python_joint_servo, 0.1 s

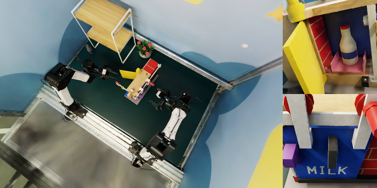R joints -4 112 85 -64 -72 -91, 375 -171 174, 6 94 -34, 100 -6 1, 91. L joints 1 113 37 75 75 15, 359 147 127, 26 -97 0, -94 -26 -23, 31. Camera 183 -180 1007, 18 11 -98, 53 -84 1
right.servo_j([-0.062, 1.957, 1.484, -1.111, -1.250, -1.594])
right.gripper.move(0.091)
left.servo_j([0.021, 1.976, 0.651, 1.314, 1.304, 0.263])
left.gripper.move(0.031)

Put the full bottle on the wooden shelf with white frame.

right.gripper.move(0.092)
left.servo_j([-0.005, 1.942, 0.627, 1.311, 1.243, 0.023])
left.gripper.move(0.032)
